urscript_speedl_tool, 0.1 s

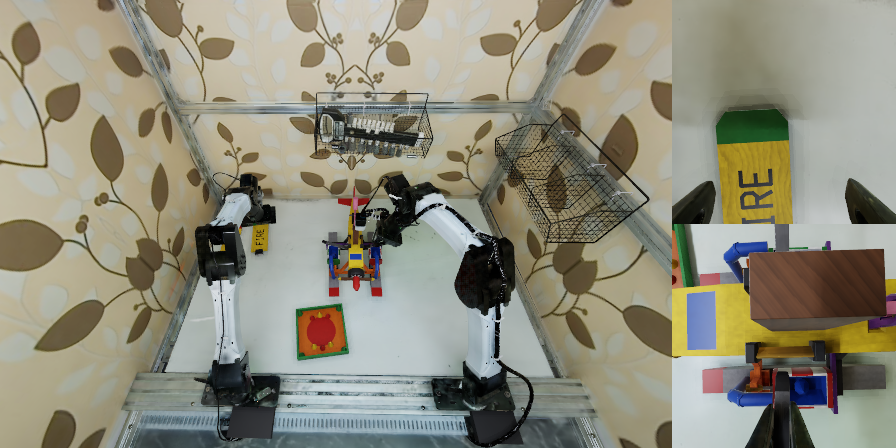R 110 710 512, -46 89 3, 6 0 100, 9. L -303 813 693, 1 93 37, 99 -5 9, 84. Camera 871, -2 77 64, 100 2 0

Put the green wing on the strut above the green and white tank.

speedl(in_tool([-0.002, 0.001, -0.003, 0.00, 0.00, 0.00]), a=5) # right
rq_move(255) # right
speedl(in_tool([0.000, 0.000, 0.000, 0.00, 0.00, 0.00]), a=5) # left
rq_move(29) # left
